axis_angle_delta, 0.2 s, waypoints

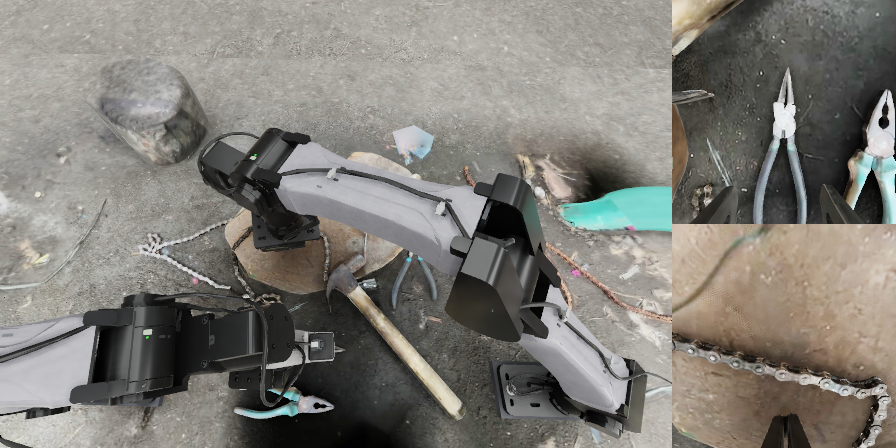R 231 76 285, 4 4 -100, 20 -98 -3, 4. L 52 66 295, 4 -40 -92, -100 -4 -3, 55. Camera 37 -12 808, 40 1 -92, 3 -100 0

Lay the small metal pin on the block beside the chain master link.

right position: 4.2 -1.9 3.2; rotation: 0.54 -0.36 -0.76 6.3; gripper: 0.0
left position: 0.0 0.0 0.0; gripper: 5.5
